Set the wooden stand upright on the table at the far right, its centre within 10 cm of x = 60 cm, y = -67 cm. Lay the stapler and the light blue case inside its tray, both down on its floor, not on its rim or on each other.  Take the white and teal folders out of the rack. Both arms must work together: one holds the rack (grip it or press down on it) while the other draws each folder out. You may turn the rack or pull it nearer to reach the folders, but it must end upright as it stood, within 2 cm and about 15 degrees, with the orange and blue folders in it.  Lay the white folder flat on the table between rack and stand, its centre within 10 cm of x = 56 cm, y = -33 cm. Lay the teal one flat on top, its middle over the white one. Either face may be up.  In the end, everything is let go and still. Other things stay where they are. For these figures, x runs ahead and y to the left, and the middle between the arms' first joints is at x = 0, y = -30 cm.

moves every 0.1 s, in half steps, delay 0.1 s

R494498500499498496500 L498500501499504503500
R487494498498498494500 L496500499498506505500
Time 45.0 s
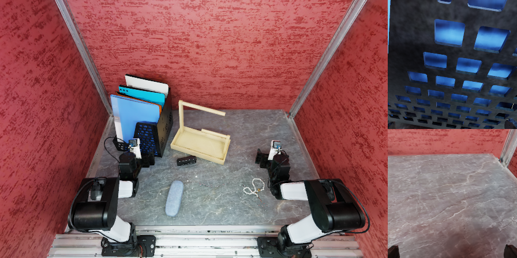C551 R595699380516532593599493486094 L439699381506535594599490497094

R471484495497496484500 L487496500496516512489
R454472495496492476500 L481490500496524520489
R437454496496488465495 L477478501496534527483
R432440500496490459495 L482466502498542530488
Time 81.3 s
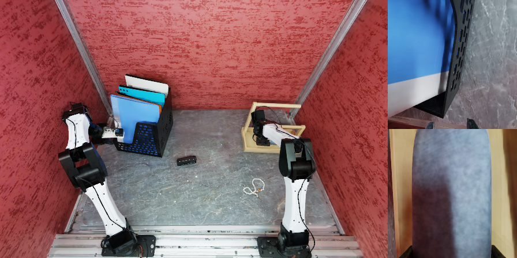C551 R605716412549578538489548413062 L401693389526593526500527404028

R503500509
R503500508
R504500505
hold
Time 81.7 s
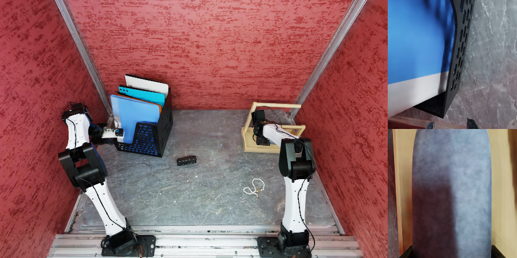C551 R605715413549578539490550414062 L401693389526593526500527404028

hold
hold
hold
R499500498500500500518
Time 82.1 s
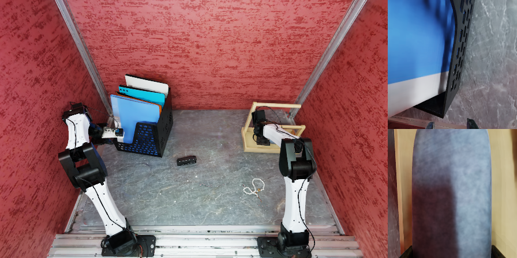C551 R605716413549577540490551414062 L401693389526593526500527404028

R499500498500500500518
R499500498500500500516
hold
hold
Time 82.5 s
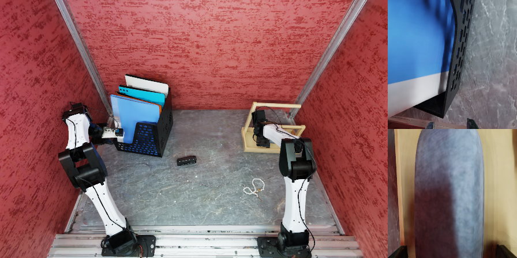C551 R605716414549577540490551414079 L401693389526593526500527404028

hold
R497492499
R495486498
R486470496
R479454495
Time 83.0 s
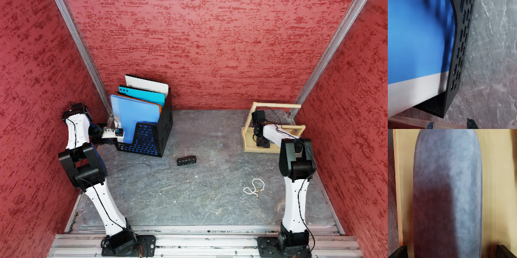C551 R605716413549578539490550414079 L401693389526593526500527404028

R475430494
R465408495
R464404470506502500500
R468406443506502500500
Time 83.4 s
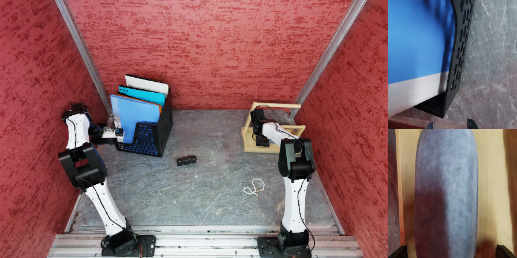C551 R602712412549579537491547412079 L401693389526593526500527404028

R477402421506504500500
R485406412506504500500
R479406427506500500500
R471410440506494500500
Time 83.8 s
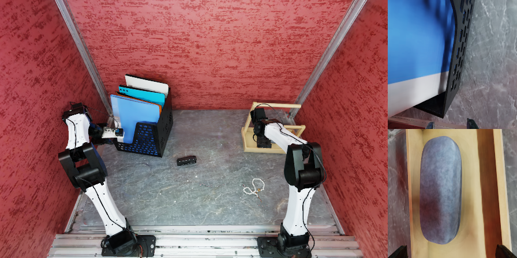C551 R599700400549578538491548413079 L401693389526593526500527404028

R448428471506480498500
R430450488502466495500
R417470503500456494500
R408476515502448493500
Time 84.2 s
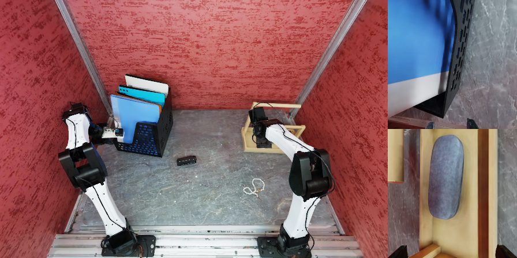C551 R591693397546577545504549413079 L401693389526593526500527404028

R405472520504444494500
R402468523507442496500
R400464524507442496500
R400460522509440497500
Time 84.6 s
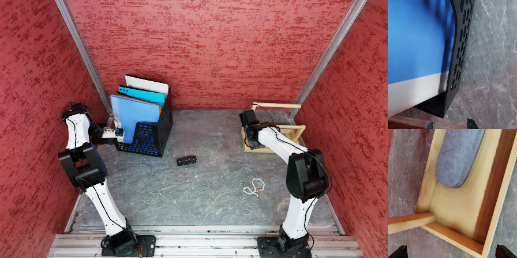C551 R578695399536576554529545416079 L401693389526593526500527404028

R401458519509440497500
R402460517509440497500
R403456514509440497495
R405456512509438497495
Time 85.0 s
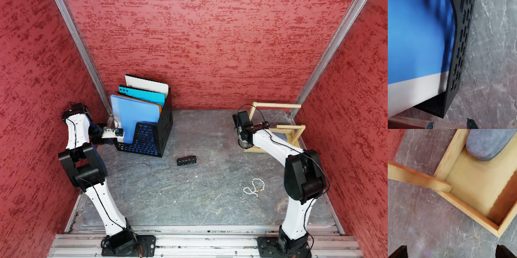C551 R565694401524575561553543427077 L401693389526593526500527404028

R406456509509438497500
R412456507509440497500
R430456507511454501500
R436456505511456501500
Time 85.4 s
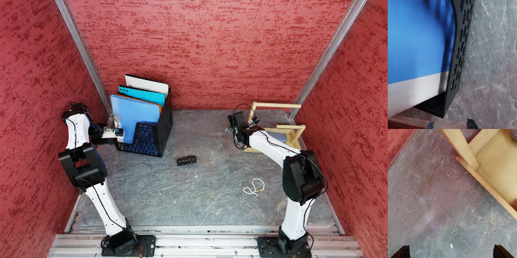C551 R556694402512575565570540441074 L401693389526593526500527404028

R440458504511460501500
R440458504511460502500
R446460502510468505500
R452460502510470505500
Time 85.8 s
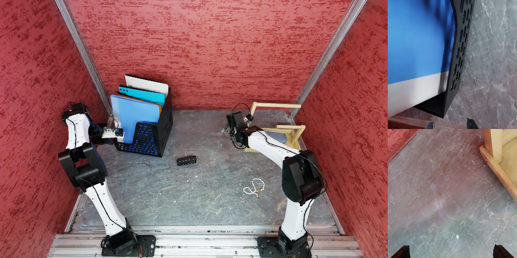C551 R550693403502575566581538455074 L401693389526593526500527404028

R456460500510472505500
R454460501510472505500
R454460501510472505500
R451460500510472505500
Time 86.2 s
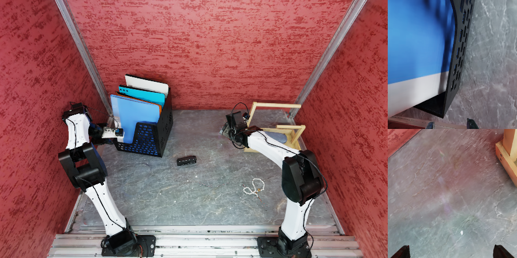C551 R548693403497575566585536463074 L401693389526593526500527404028

R456460500510476505500
R461460503511482507500
R467460503511486507500
R470460504511490509500
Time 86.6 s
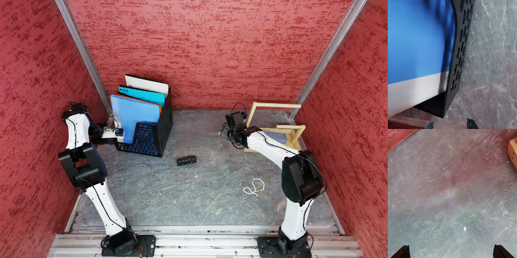C551 R546693402493575565588535468074 L401693389526593526500527404028

R472460503510490509500
R473460503510492509500
R478462503510494509500
R484464503509496507500
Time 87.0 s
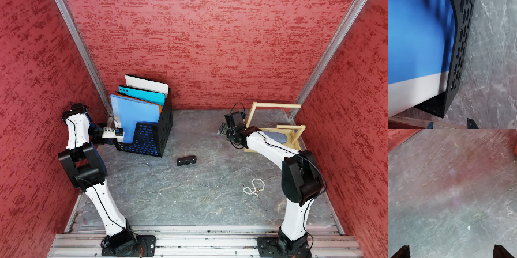C551 R543693402491575566589536471074 L401693389526593526500527404028

R491470505506498506500
R497482503
R499494503
hold
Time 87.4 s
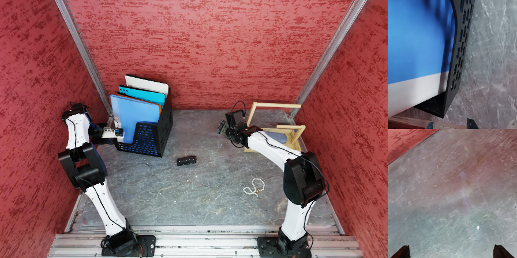C551 R542689402487572568588540474074 L401693389526593526500527404028

hold
hold
hold
R503504501
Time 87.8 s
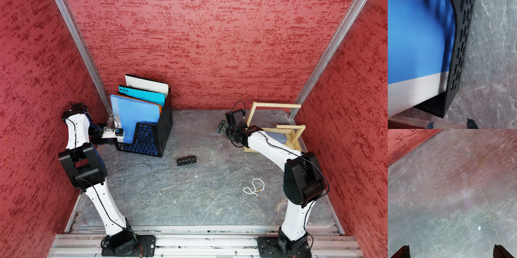C551 R542688403487572568588540474074 L401693389526593526500527404028

R503504501
R502504499
R504506499
R504508499
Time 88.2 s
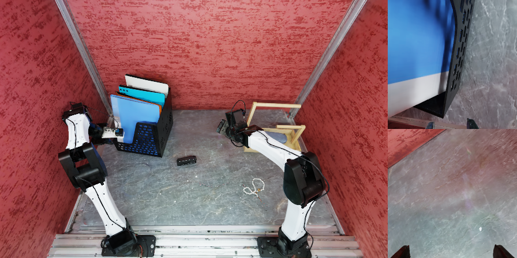C551 R541688403487572569588541475074 L401693389526593526500527404028

R504508499
R489508498500486494495
R473506496501470491495
R463506496502454487500
R455506499504446486500
R455506499504442486500
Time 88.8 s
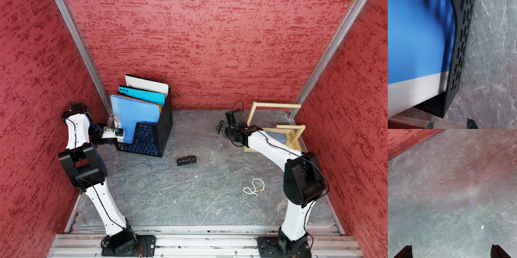C551 R538687402479572566592537489070 L401693389526593526500527404028

R458512500504440486500
R461522497503440484495
R465532495501440485495
R472536493500440483500
